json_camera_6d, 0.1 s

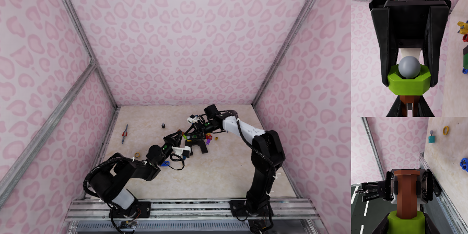R 63 100 769, -92 38 -7, 21 65 73, 38. L 26 91 788, 63 -67 39, 22 64 74, 20. Camera 872, -1 -66 -75
{"right": {"position": [0.063, 0.100, 0.769], "rotation": [-0.323, -0.657, 0.682, 0.214, 0.651, 0.728], "gripper": 0.038}, "left": {"position": [0.026, 0.091, 0.788], "rotation": [0.748, 0.378, -0.545, 0.218, 0.636, 0.740], "gripper": 0.020}}

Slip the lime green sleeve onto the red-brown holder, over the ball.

{"right": {"position": [0.063, 0.099, 0.771], "rotation": [-0.319, -0.666, 0.675, 0.216, 0.642, 0.736], "gripper": 0.000}, "left": {"position": [0.026, 0.091, 0.789], "rotation": [0.747, 0.379, -0.546, 0.217, 0.637, 0.740], "gripper": 0.000}}
